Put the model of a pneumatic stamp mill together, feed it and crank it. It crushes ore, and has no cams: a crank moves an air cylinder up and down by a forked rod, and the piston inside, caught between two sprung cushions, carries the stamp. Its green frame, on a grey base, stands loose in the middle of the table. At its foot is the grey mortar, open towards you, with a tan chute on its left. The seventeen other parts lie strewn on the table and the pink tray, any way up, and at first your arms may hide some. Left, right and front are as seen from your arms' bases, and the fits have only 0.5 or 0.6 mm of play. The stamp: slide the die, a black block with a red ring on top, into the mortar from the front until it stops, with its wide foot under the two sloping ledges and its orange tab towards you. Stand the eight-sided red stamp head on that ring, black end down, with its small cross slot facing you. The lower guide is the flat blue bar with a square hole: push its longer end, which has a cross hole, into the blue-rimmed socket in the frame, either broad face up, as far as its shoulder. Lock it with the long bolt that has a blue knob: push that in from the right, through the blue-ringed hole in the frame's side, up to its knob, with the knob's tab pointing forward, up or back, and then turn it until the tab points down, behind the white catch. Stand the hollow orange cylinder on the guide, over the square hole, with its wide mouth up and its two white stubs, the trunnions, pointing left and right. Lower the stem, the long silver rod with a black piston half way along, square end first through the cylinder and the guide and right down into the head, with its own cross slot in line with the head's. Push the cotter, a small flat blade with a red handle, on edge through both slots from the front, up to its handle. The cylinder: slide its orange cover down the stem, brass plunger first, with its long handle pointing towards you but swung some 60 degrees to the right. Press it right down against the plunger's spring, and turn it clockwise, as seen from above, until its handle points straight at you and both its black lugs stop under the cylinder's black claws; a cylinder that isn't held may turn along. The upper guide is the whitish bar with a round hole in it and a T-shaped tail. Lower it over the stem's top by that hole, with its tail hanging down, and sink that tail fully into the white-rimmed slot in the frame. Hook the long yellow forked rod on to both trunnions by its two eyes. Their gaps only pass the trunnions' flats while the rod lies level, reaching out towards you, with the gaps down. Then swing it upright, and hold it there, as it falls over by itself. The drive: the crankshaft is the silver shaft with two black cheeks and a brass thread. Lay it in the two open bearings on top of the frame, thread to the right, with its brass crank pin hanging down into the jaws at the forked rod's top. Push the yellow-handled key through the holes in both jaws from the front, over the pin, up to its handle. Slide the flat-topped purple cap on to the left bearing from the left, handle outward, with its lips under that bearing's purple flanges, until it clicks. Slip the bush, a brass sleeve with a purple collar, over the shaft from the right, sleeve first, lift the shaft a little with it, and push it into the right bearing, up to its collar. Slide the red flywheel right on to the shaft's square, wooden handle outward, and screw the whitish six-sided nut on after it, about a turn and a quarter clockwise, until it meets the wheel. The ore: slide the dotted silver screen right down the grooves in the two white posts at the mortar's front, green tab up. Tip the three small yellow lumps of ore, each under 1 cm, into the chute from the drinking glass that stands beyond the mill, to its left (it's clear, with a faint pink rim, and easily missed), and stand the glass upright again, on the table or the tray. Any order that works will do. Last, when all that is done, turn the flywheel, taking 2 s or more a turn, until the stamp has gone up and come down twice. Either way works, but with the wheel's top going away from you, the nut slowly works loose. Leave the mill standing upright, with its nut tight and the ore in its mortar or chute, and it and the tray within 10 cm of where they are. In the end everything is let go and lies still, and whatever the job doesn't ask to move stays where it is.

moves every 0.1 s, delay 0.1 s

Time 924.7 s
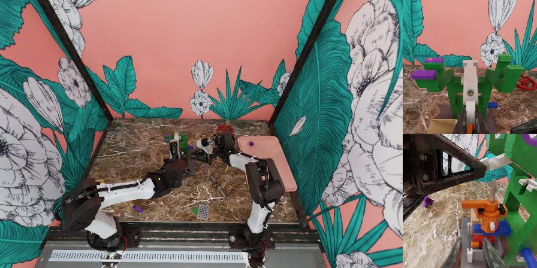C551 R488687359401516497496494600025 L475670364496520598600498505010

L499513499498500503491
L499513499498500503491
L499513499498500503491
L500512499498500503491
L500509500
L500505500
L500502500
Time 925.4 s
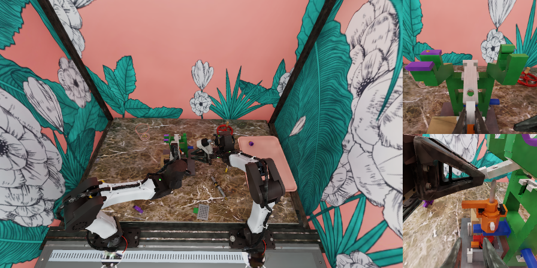C551 R488687359401516497496494600025 L475673363495521598600500505010

L500502500
L500502500
L500502500
L500502500
L500502500
L500502500
L500502500
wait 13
L500502500501500500491
L500502501
hold
L501498501
L500495501502499498491
L500495501502500498491
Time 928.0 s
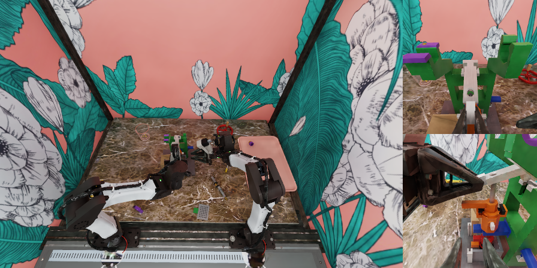C551 R488687359401516497496494600025 L475675363495522597600502505010

L500495501502500498491
L500496501502500498491
L501495501
L501495502
L501495501
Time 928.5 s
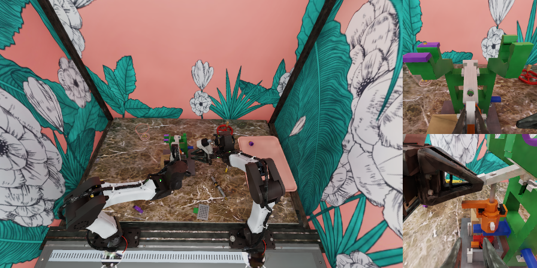C551 R488687359401516497496494600025 L475675363495522597600501505010

L501495501
L501496501
L501495501
L501495501
L501495501
L501496502
L501495501
L500496501
L500496501
L500496501
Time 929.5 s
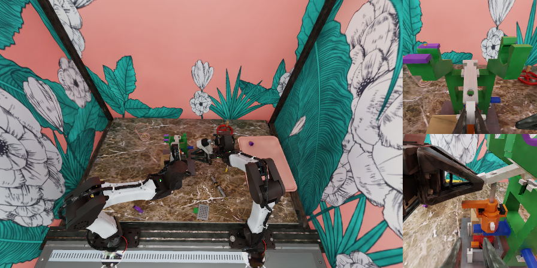C551 R488687359401516497496494600025 L475675363495522598600501505010

L500497501
L500497501
L500497501
L500497501
L500497501
L500497501
L500498501
L500498501
L500498501
L500498501
L500498501
L500498501
hold
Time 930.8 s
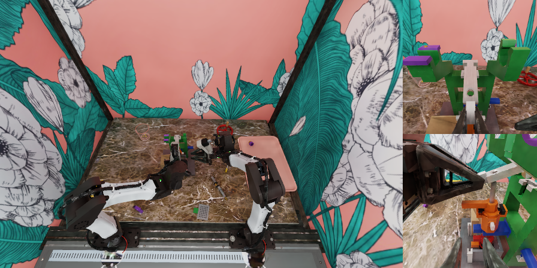C551 R488687359401516497496494600025 L475674364495521598600500505010

hold
hold
hold
hold
hold
hold
hold
hold
hold
hold
hold
hold
hold
hold
L499499501
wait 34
L500501500
L500502500
L499504500
L499506500
L499507500
